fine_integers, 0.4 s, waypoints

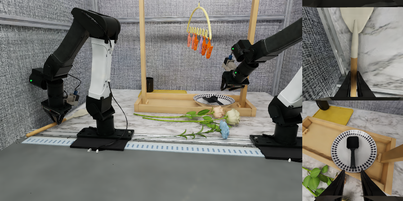R 290 -173 126, 66 28 -70, 35 -94 -5, 37. L 89 543 17, 24 22 -94, -27 -92 -29, 13. Camera -671 55 344, 95 12 -28, 12 -99 -1
28998,-17321,12585,-27022,-4561,-11217,3671,8890,54330,1658,-28302,4449,-3029,1327

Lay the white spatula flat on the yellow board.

29005,-17318,12592,-27019,-4560,-11223,3658,9314,52655,6484,-28234,4413,-3050,0
